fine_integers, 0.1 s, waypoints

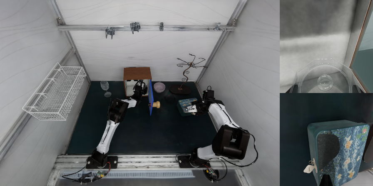R 336 -357 129, 43 7 -90, 89 15 44, 0. L 626 28 84, 95 -24 -20, -25 -97 -1, 70. Camera -130 65 883, 64 -1 -77, -1 -100 1
33591,-35725,12894,18105,21458,4930,0,62616,2769,8427,23009,-2971,18827,7032

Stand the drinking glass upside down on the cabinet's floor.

33613,-35790,12899,17922,21443,5019,0,62623,2770,8047,23041,-2957,18728,8770
